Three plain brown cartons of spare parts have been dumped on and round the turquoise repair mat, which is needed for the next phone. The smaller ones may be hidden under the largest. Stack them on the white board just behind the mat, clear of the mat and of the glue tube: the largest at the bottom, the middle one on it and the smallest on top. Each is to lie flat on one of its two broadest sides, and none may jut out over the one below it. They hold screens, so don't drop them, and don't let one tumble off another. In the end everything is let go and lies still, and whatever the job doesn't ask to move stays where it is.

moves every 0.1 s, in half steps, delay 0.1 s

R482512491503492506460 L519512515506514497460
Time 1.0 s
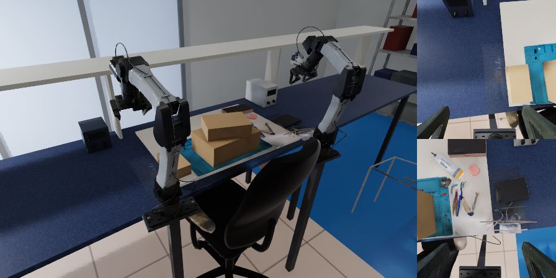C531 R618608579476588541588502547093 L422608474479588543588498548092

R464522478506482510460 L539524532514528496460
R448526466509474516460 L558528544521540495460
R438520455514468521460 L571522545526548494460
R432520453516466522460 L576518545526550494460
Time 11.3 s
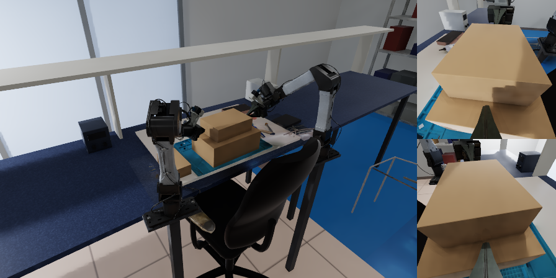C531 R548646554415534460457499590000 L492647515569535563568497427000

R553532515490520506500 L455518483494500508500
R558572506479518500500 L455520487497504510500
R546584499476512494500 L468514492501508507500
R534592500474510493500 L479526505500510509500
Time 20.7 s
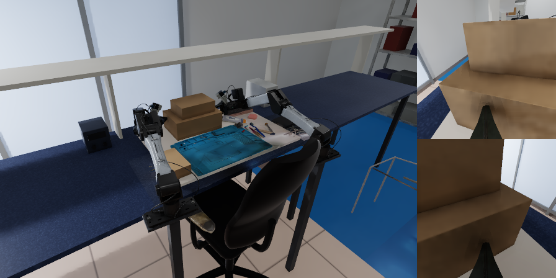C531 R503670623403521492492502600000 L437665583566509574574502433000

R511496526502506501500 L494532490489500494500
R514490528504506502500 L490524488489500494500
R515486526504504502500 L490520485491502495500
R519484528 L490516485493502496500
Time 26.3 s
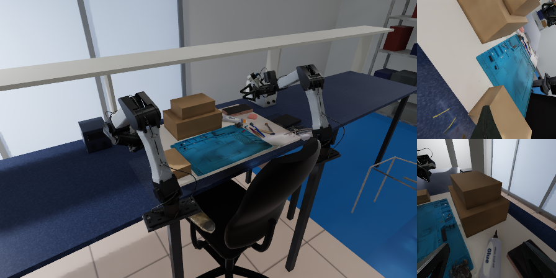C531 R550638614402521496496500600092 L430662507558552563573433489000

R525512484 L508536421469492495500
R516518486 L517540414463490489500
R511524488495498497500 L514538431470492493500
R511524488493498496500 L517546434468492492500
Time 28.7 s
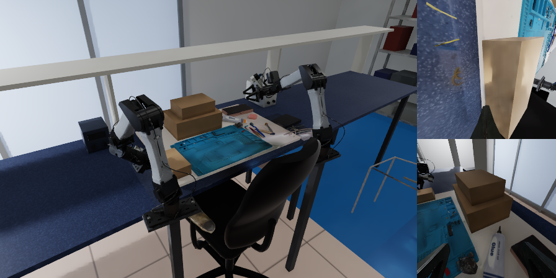C531 R553639611402521494494501600092 L440677483558570541559429538000

L509516491493500496500
L506512494496500495500
L504506497
hold
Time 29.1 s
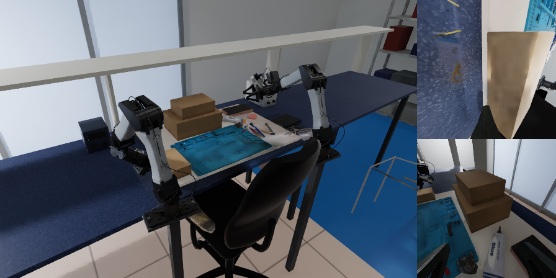C531 R553639611402521494494501600092 L442679481560570538558429540000

hold
hold
L513500509
L525500520
L532498524
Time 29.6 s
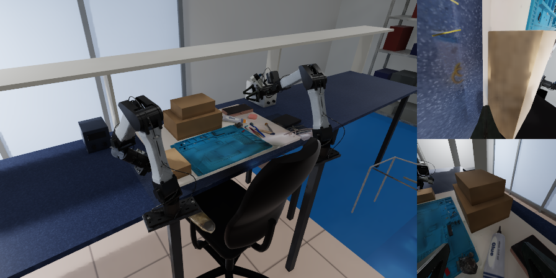C531 R553639611402521494494501600092 L443680482560571538558429540000

L531492523
L526486523502496496500
L522480523504496497500
L524476524506496497500
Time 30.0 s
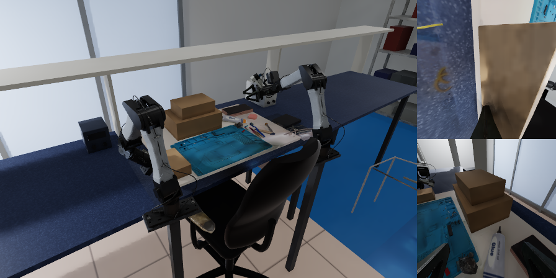C531 R553639611402521494494501600092 L448682484561571535558430541000

L527474526509496496500
L524474522510498494500
L520472518509498491500
L517464516509498496500
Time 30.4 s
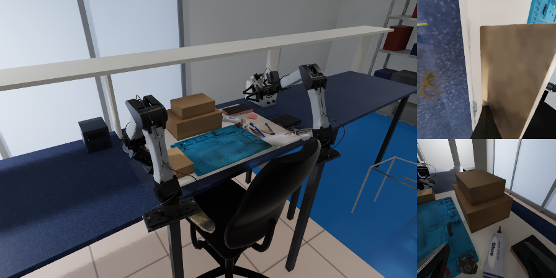C531 R553639611402521494494501600092 L450682486560572535558430542000

L517458518507500499500
L519450519504500505500
L519444519502500510500
L522436523498500512500
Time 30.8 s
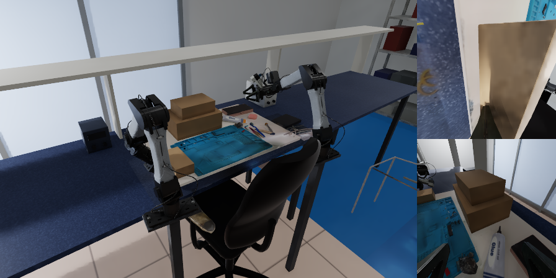C531 R553639611402521494494501600092 L451681486557575533561434544000

L525430525497500514500
L530430532496500516500
L534428534495500518500
L537430538492500519500
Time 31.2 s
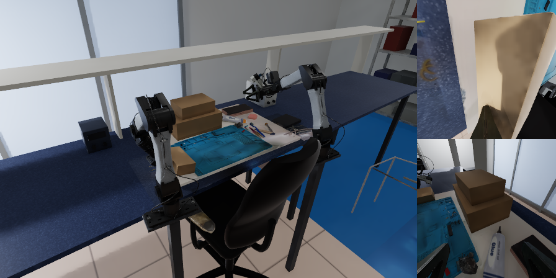C531 R553639611402521494494501600092 L453675486546585526570447548000

L540432540492500519500
L544438544495498518500
L548442546495498518500
L552446546496498516500
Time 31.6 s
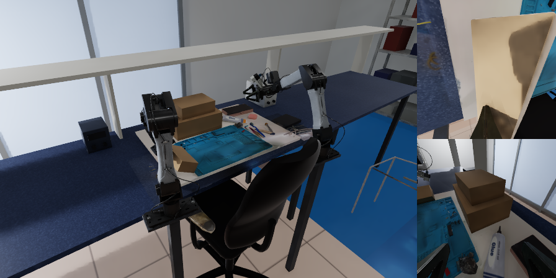C531 R553639611402521494494501600092 L456669488531594514578466553000

L558450549496498516500
L556462548494498515500
L552472548492496516500
L542486540491494518500
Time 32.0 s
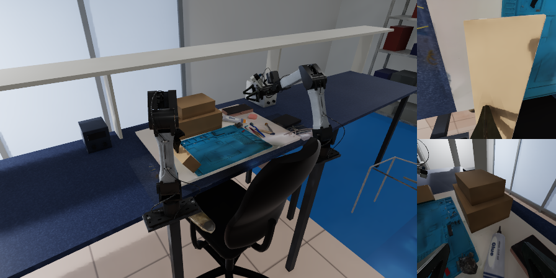C531 R553639611402521494494501600092 L463663493519598508583480553000

L535494537490494519500
L528500533489494521500
L522504530487492525500
L514506525490492524500
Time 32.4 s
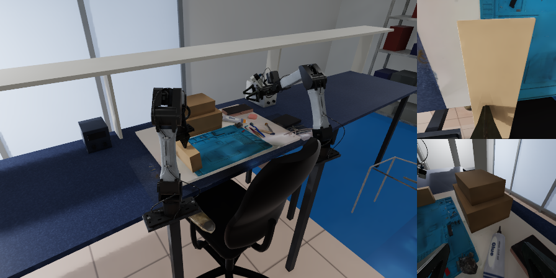C531 R553639611402521494494501600092 L472660499512599503584488553000

L508506523491492525500
L504502522495494518500
L505498521499496511500
L506486523503496506500
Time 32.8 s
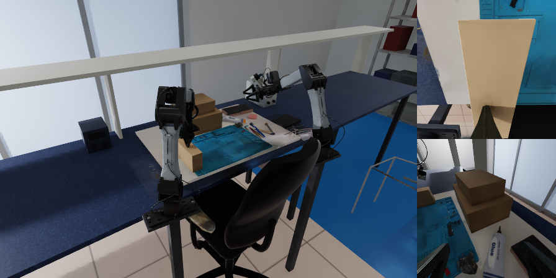C531 R553639611402521494494501600092 L474660500502600497584500554000

L509476525505498503500
L508470523506498501500
L505466521506498501500
L500466516506498501540
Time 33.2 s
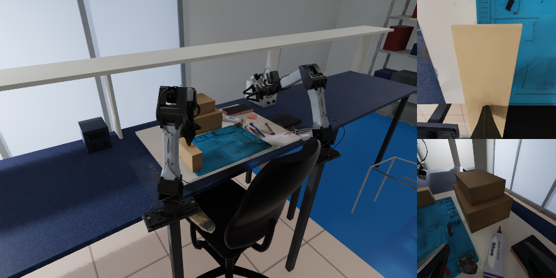C531 R553639611402521494494501600092 L475659502501600497584501555000

L500470518508498502540
L500476513506498501540
L500478513506498501540
L499478515506498501537
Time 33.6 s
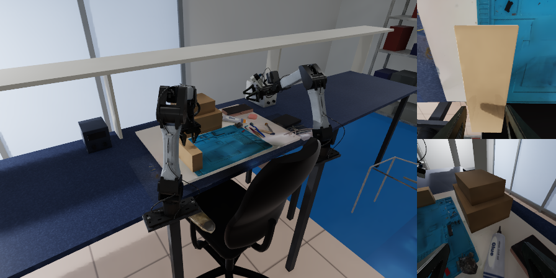C531 R553639611402521494494501600092 L475657502501600497584501555059

L500478516506498501517
L500480516506498501500
L500482513506498501500
L499486511
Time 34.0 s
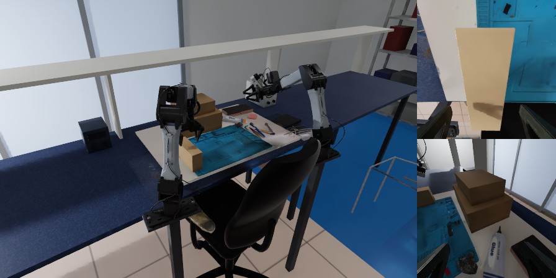C531 R553639611402521494494501600092 L475656503501600498583500555086

L499492506
L498494504
hold
hold
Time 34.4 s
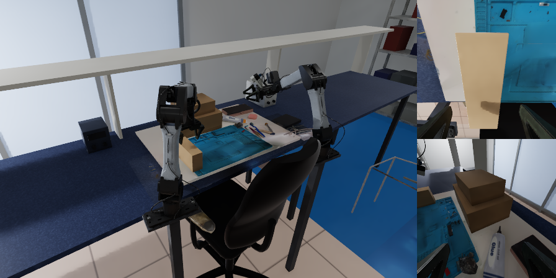C531 R553639611402521494494501600092 L475655504501600499583500556086

hold
L494518499
L493538496
L493552492499502502494
L492560480495502502494
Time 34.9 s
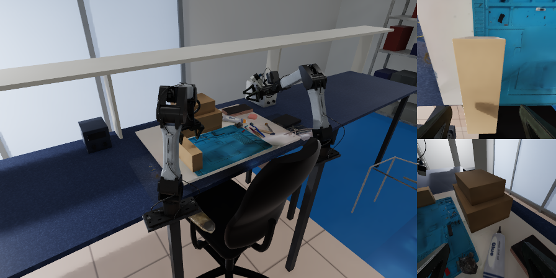C531 R553639611402521494494501600092 L475657505501600502583499556085

L493548483495502502489
L493538483493502501492
L494528486496502500488
L494524486494502499488
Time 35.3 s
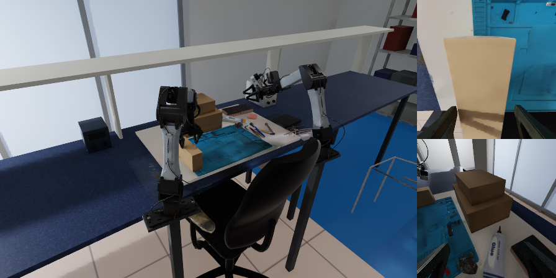C531 R553639611402521494494501600092 L475662505500600502583499556071

L495522484493502501488
L499520486494502499488
L499520486495502497488
L499520486495502497488
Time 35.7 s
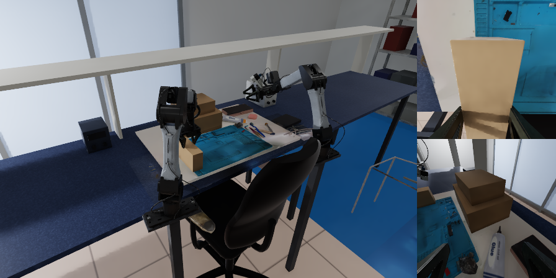C531 R553639611402521494494501600092 L474662504499600502583500556054

L503518486495502497488
L505518487495502497488
L502518488495502497494
L500516487495502497488
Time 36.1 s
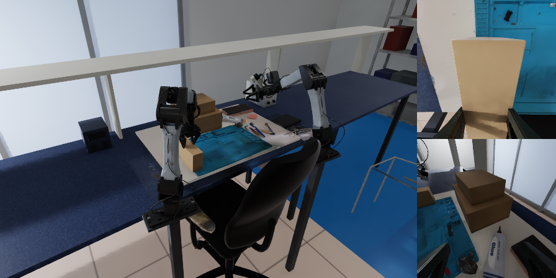C531 R553639611402521494494501600092 L474662504499600502583500556050

L503516486495502497494
L503516486495504497494
L502506488495502497494
L503496490495502497504
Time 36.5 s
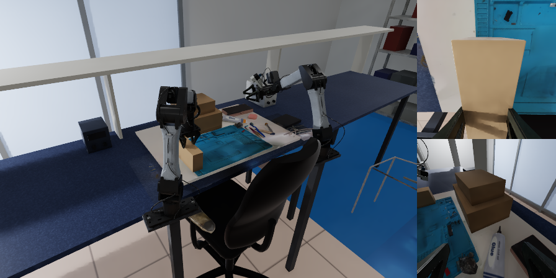C531 R553639611402521494494501600092 L474662504499600502583500556050

L504480493502498496500
L505466498510494494500
L507444504523484492500
L507424508536476488500
L510400519548470487500
L511382531553466485500
L512380538555464486500
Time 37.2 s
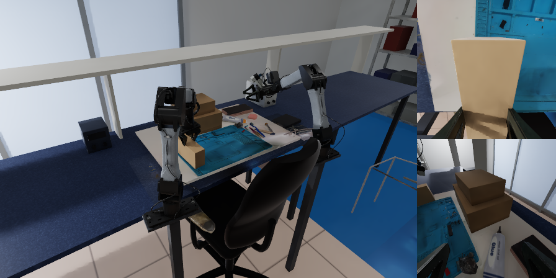C531 R553639611402521494494501600092 L475656506502599514577490563050

L511386540553462485500
L514390546552464487500
L510392549552462487500
L509392555554462488500
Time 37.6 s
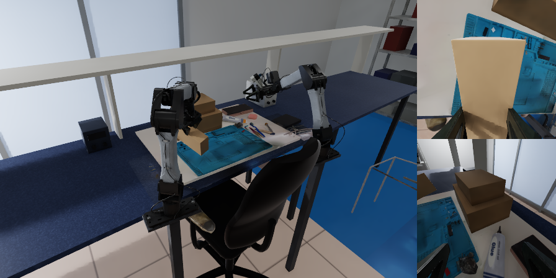C531 R553639611402521494494501600092 L478645513503593536565470570050

L506386560558460488500
L506384562558460488500
L505384564558460488500
L502386564558460488500
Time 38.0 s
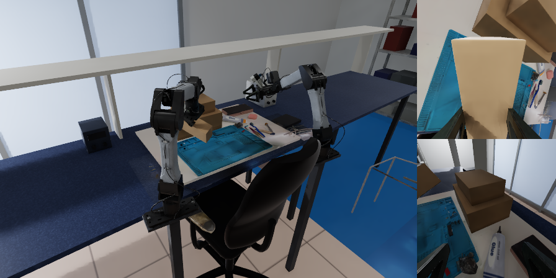C531 R553639611402521494494501600092 L481638523500583556551452571050

L502386569558458488500
L498394572558458488500
L498404576556456489500
L496414580556456489500
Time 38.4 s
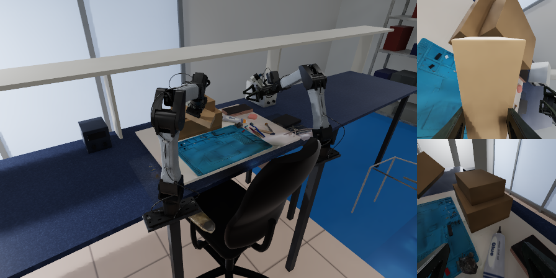C531 R553639611402521494494501600092 L485630535494567574537432564050

L496418580556456489500
L495410581558456488500
L492406579558456488500
L491406581559456486500
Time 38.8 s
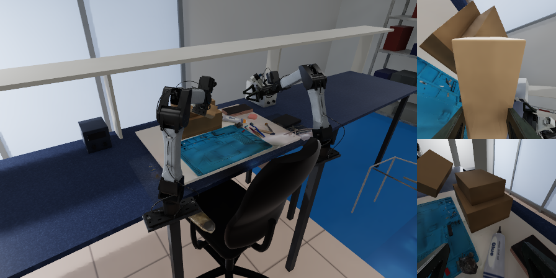C531 R553639611402521494494501600092 L488630549483551585525419553050

L490400583564454486500
L489402580565454485500
L488414578563456484500
L482434568559456484500
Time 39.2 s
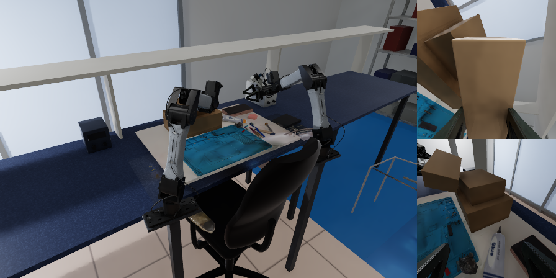C531 R553639611402521494494501600092 L491628563470529591513407534050

L481448558553458485500
L472452535540464489500
L468454526534466491500
L468452522533468493500
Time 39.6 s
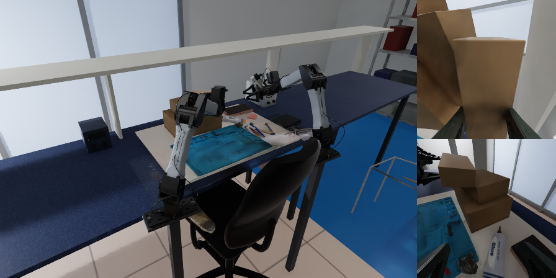C531 R553639611402521494494501600092 L493629574460512591503401515050

L468456522533470493500
L471454516525478495500
L475450514517484498500
L476450512514488499500
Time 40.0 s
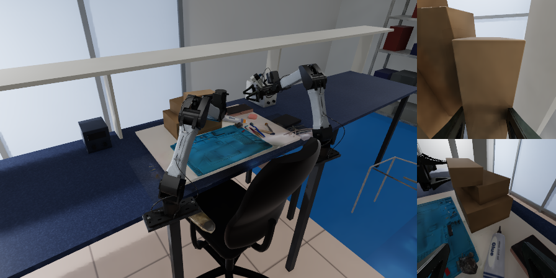C531 R553639611402521494494501600092 L492632577451505587500400505050

L477452513514490499500
L477456513512492499500
L476458515512492499500
L477458513511492501500
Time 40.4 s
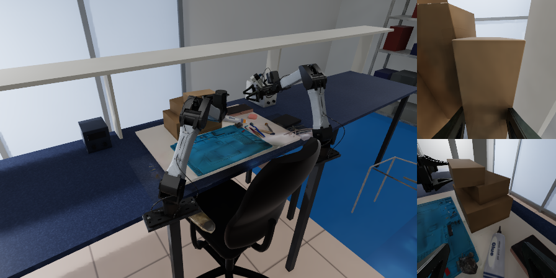C531 R553639611402521494494501600092 L492633579450503586499400503050

L476458510509494500500
L477454508509494500500
L478454507509494500500
L478454507509494500500
L478454507509494500500
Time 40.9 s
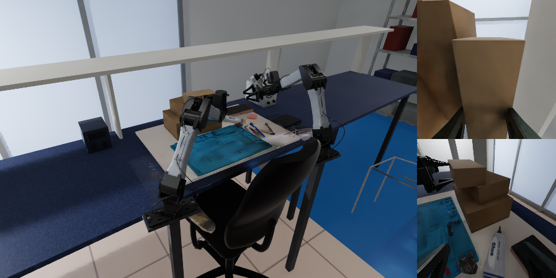C531 R553639611402521494494501600092 L491633579449503586499400503050

L479456505509494500500
L486458501508496498500
L497462501508498498500
L507468499508500498500
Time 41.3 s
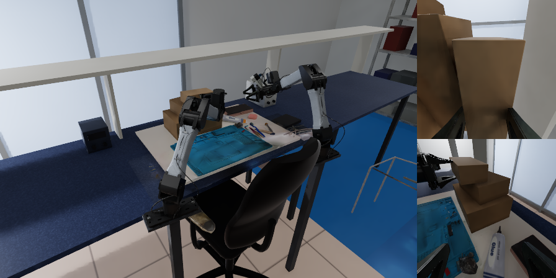C531 R553639611402521494494501600092 L488631581447502585501400503050

L510474498506502497500
L509482496506502497500
L509486496
L506488497
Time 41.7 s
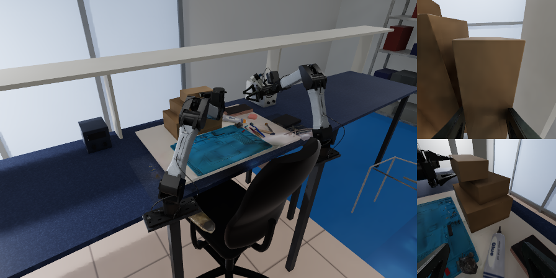C531 R553639611402521494494501600092 L487629581446501584500400501050

L502490496
L501492498
L501492498
L501492498
L499492497
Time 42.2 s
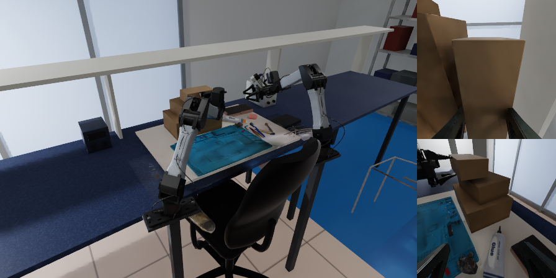C531 R553639611402521494494501600092 L487629581446500584500400500050

L501494498
L501494498
L501494498
L501494498
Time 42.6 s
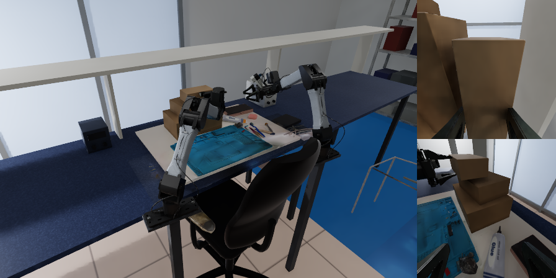C531 R553639611402521494494501600092 L487629581446500584499400499050

L501494498
L501494498
L501494498
L501494498
L501496498
L501496498
L500496500
L499498502500496500500
L499504506502492501500
L497506510502490501500
L496514516504488502500
L496534520501486503500
L498558524494486506500
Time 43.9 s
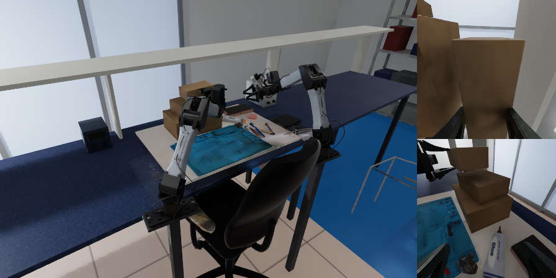C531 R553639611402521494494501600092 L487622581443496582497400493050

L500584525486488509500
L504594522484492509500
L506588519485494508500
L507576517487498507500
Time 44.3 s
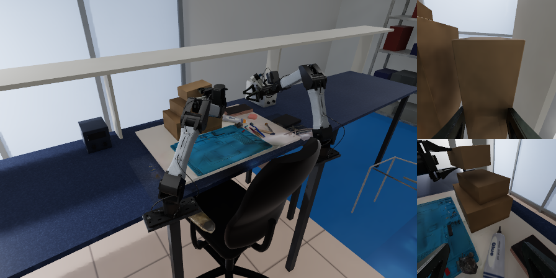C531 R553639611402521494494501600092 L485624582437495578497400491050

L507568517490500506500
L507566517490500506500
L507572517487500507500
L507574517486500509500
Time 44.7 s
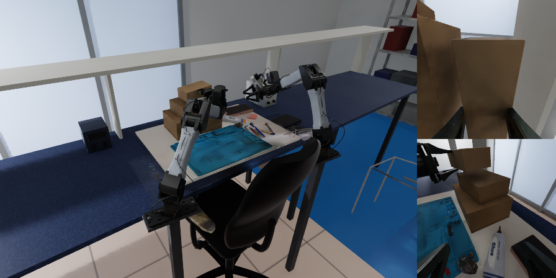C531 R553639611402521494494501600092 L485625582437495577497400491050

L507574517486500509500
L507572517486500509500
L507572517486502509500
L508570518487502507527
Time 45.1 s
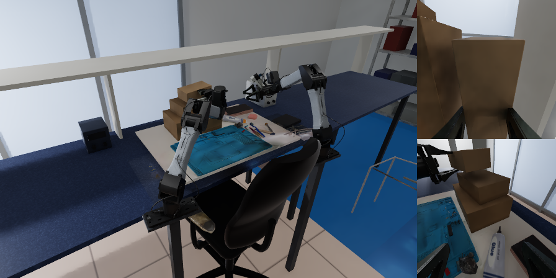C531 R553639611402521494494501600092 L485626582436494577497401490050

L508570518486502509527
L507574517485502508514
L504578514482502508500
L503568511485502508500
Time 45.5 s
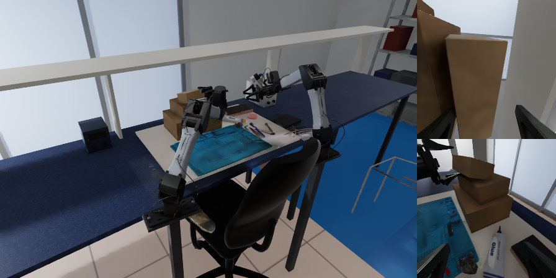C531 R553639611402521494494501600092 L486627583436494577498401490076

L502544505488502505500
L505516496
L509510487
L510510481
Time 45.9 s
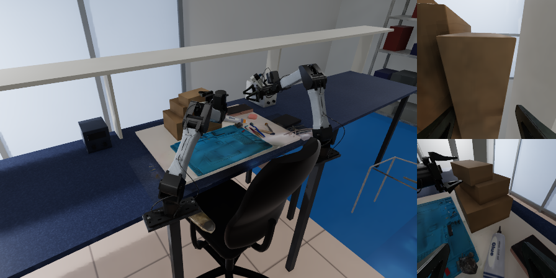C531 R553639611402521494494501600092 L487633584437496578500400494076

L512510477
L513502475
L510490473
L506484472
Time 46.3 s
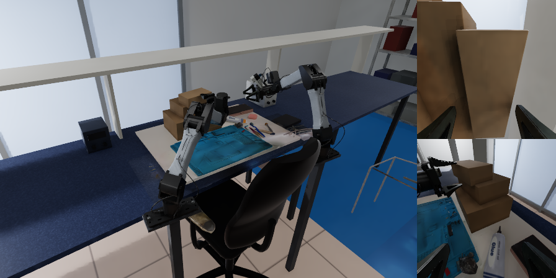C531 R553639611402521494494501600092 L489636583439497579501400497076

L503478472
L500470475504494497500
L494468477504494497500
L492470477504494497500
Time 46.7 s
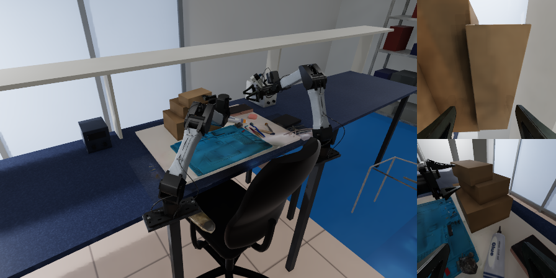C531 R553639611402521494494501600092 L491637582439497580501400498076

L491470479504494497500
L490472481503494499500
L492474482503494499500
L494476486
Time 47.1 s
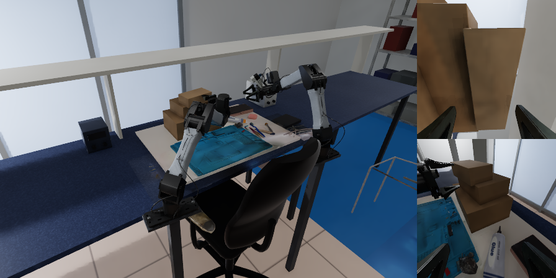C531 R553639611402521494494501600092 L491636581439497579501400497076

L497486489
L498498495
L499506497
L500506500
